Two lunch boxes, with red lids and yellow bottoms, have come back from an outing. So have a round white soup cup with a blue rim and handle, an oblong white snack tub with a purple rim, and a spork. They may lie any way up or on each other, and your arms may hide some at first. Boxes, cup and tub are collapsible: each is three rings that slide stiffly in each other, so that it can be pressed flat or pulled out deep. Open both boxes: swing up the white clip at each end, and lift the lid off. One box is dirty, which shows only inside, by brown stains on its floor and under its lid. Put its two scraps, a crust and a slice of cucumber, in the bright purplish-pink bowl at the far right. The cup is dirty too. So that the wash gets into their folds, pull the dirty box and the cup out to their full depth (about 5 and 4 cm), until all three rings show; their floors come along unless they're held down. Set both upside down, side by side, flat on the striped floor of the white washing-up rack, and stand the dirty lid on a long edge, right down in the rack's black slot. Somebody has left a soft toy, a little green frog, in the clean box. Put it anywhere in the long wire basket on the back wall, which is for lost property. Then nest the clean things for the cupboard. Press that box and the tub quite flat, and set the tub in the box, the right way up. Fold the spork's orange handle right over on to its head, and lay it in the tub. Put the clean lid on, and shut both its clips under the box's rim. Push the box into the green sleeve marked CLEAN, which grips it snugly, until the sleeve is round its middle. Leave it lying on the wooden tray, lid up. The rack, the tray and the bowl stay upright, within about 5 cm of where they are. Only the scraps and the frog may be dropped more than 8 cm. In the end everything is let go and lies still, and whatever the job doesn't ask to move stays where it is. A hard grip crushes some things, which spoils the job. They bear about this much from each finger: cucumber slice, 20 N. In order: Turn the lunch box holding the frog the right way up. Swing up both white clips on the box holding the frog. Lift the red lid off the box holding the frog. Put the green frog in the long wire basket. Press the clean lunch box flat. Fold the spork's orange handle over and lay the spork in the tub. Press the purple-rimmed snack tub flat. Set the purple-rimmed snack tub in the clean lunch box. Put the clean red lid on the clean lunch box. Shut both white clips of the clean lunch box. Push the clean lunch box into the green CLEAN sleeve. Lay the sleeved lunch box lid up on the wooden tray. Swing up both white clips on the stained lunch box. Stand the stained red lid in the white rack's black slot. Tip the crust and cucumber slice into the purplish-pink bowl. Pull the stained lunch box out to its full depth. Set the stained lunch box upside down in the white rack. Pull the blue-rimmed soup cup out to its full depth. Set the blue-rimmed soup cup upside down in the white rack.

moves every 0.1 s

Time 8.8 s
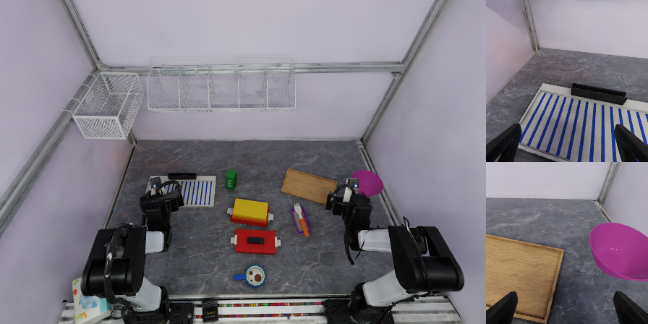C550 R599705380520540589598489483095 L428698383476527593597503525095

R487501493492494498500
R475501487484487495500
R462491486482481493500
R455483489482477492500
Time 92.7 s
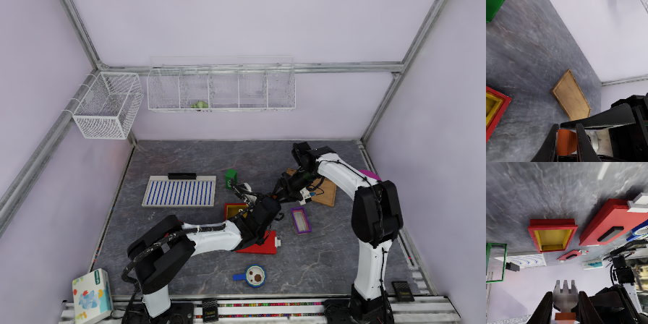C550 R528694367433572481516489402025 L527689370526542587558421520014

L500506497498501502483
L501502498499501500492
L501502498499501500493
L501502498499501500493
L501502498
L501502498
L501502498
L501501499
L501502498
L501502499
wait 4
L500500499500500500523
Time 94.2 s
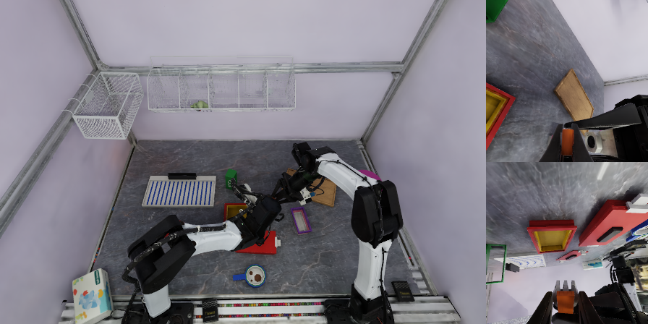C550 R528694367433572480516488402025 L527690370526543587559422521011

L500501499500500500523
L500500500500500500517
L498498502
L498498502
L498498502
R502501497 L497499502
R504502494499498498490 L497500502501499501500
R513506491505484495490 L491494486501499502500
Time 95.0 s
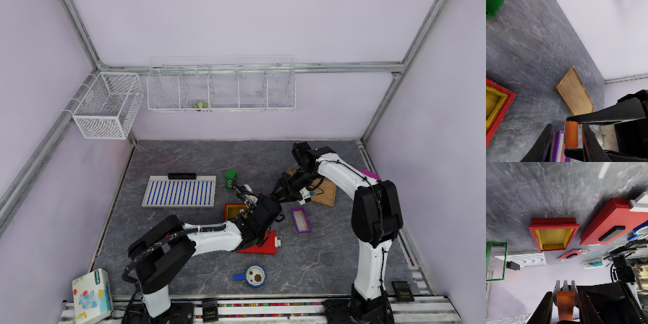C550 R528694367433571480518490402025 L527691369527544586559422522030

R522510487511471492490 L486488470500500503500
R528513489516461489490 L471484463500508510500
R533515491519457487490 L458478467500514514500
R535515492521455486490 L441484479500521522500
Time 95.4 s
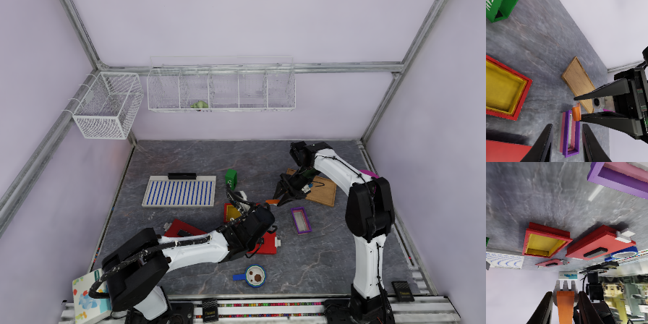C550 R531696366444578472548503413025 L520687358532547582566427516030

R537516492521454485490 L432494487499527529500
R538517492521454485490 L427502489498532534500
R538517495521454484490 L429506485497536536500
R538516496521454484490 L432507481497538536500
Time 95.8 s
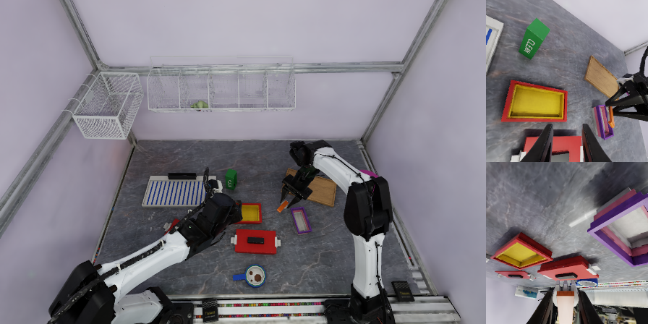C550 R539700365464589472579514441025 L496683358536556575585447499030

R536515495521453483490 L433508477496540535500
R535513493520454484490 L434507477496540535500
R534507495522455485490 L437500478497541533500
R534502497523455487490 L440490485500539530500
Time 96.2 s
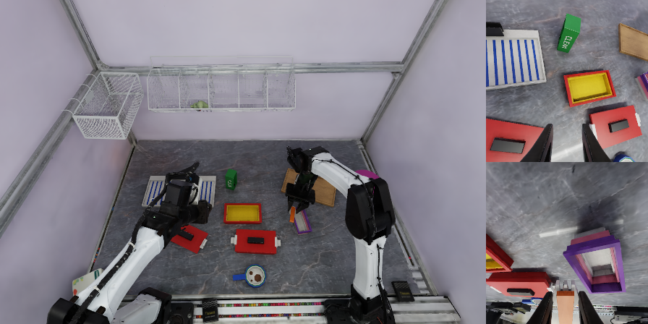C550 R547707360485596476598511481025 L471685356534571562594476475030

R534502497524455487490 L441486489502536528500
R526500501518467489490 L449489491501532524500
R517498505513479491490 L456492492500529522500
R510496510509488493490 L477495491499522514500
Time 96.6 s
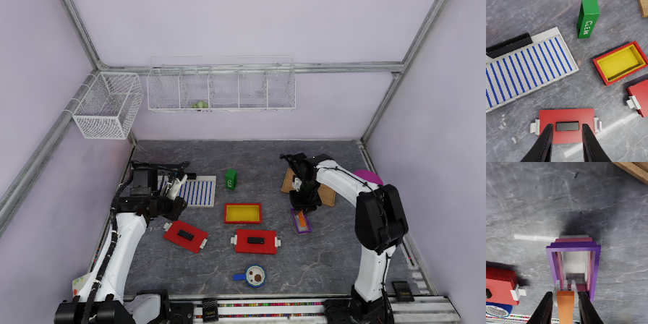C550 R553708358495599487599506511025 L452681356530578554588498453030

R509496506506493494490 L492496491500516508500
R508496502504495495490 L502497491500510503500
R508495501504497495490 L502496494500506501500
R506495500503498496490 L502495496501504500500
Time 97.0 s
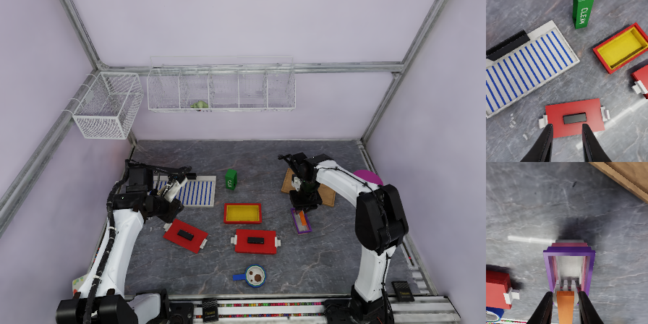C550 R554708359499599490599503515025 L451682354531580551583502445030

R505496500502499497490 L502494498
R503498499 L501494499
R502500499 L500494500
L499496500
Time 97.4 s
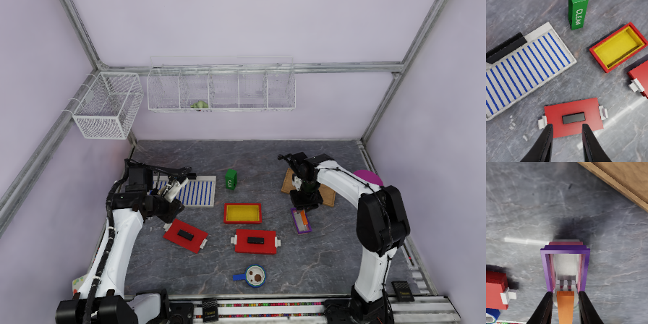C550 R555707359501600492599501516025 L452681354533580550582502442030

L499497500
L499498500
hold
hold
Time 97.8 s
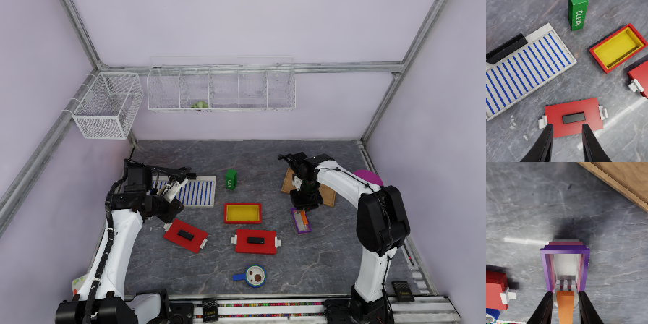C550 R555707359501600492599501516025 L452681353533580551582503443030

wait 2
R499508500501500500490
R499515502
R498517504
R496516508503500501490
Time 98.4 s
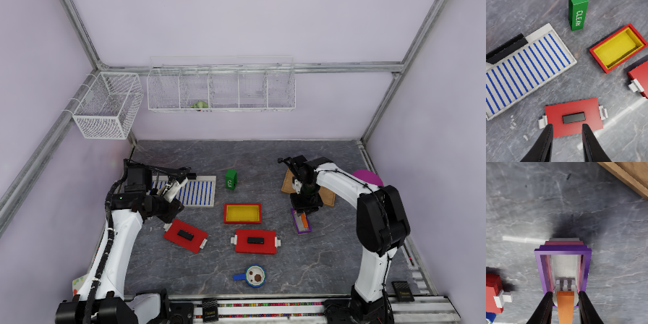C550 R555710358501600491599500516025 L452681353533580551582503443030

R496516508503500501490
R497516506
R498516505
R498515505
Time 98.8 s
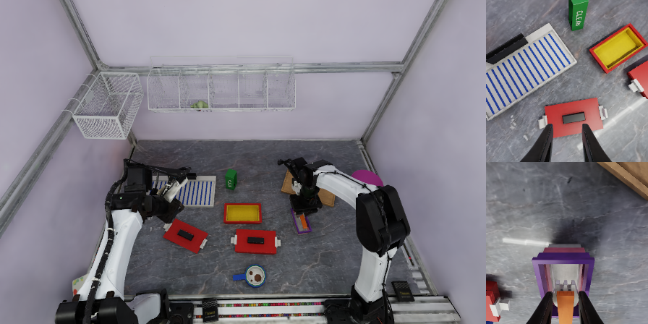C550 R555713358501600492599501516025 L452681353533580551582503443030

R498516505
R498516505
R498513504499500500490
R498512503
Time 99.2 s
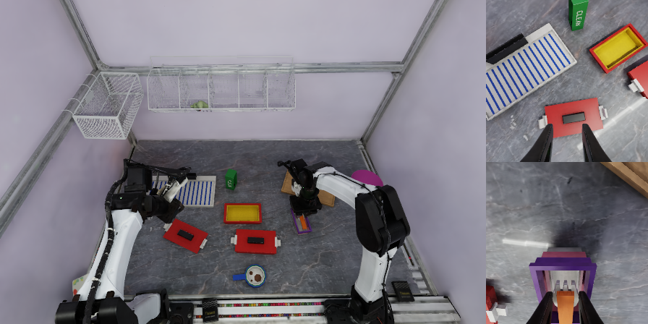C550 R555714358500600493599501516025 L452681353533580551582503443030

R498511503
R499510503
R499509503499500500514
R499509503499500500507
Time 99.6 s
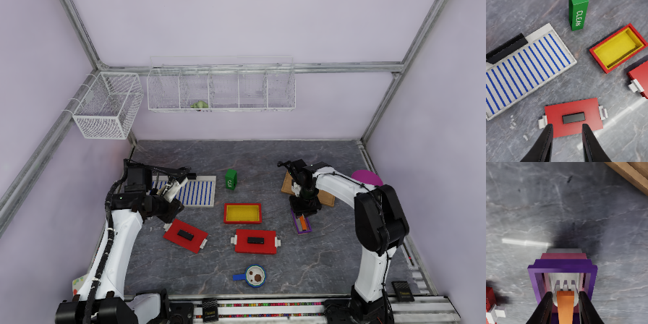C550 R555715358501600492599501516029 L452681353533580551582502443030

R498508503499501500505
R499505503
R499502503
R499499503
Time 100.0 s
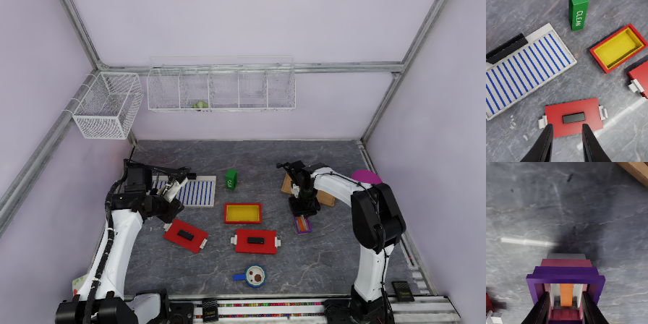C550 R555717358501600491599500516031 L452681353533580551582502443030

R499498503
R499498503
R499498503
R499498502
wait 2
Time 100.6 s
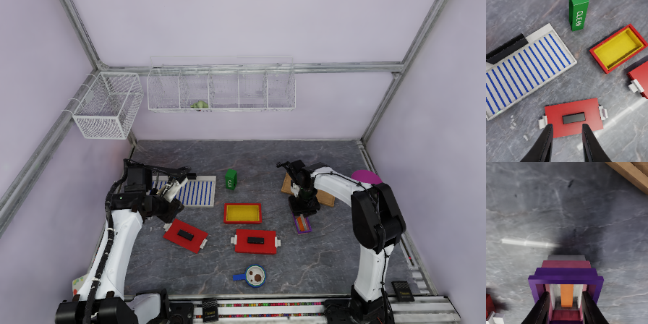C550 R555717359501600491599500516031 L452681354533580551582503443030

hold
R500485498
R501470497499500499500
R501458495508500501540
R503452491516500502540
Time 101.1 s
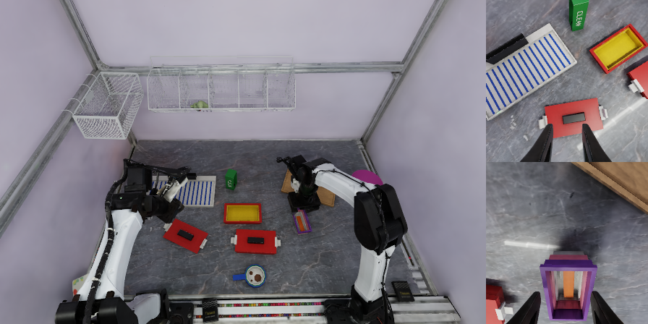C550 R554710360499600495599502515059 L452681354533580551582503443030

R506456480522500502525
R505464477524500502505
R504491485517500500500
R503512496509500499500
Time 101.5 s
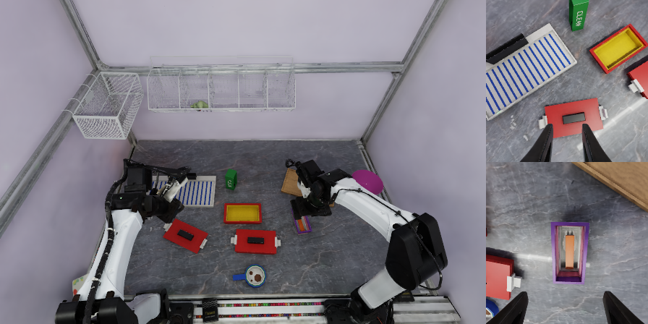C550 R555700352496599514599502517074 L452681354533580551582503443030

R502517505505501498500
R502512505503500498500
R501505505503500498500
R502504503503500498500
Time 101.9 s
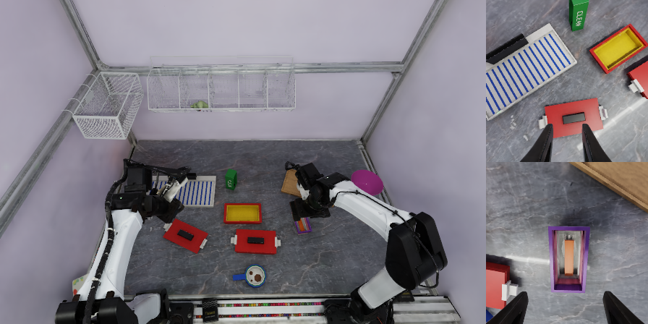C550 R555703353496599515599501516074 L452681354533580551582503443030

R502504502
R502504501
R502503500
R501502499
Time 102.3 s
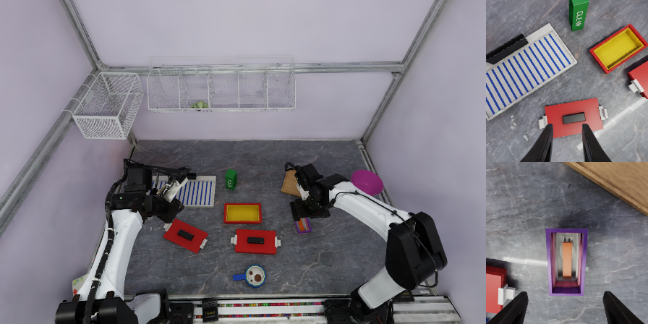C550 R556704354498599517599500516074 L452681354533580551582503443030

hold
hold
hold
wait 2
R498507504501501501500
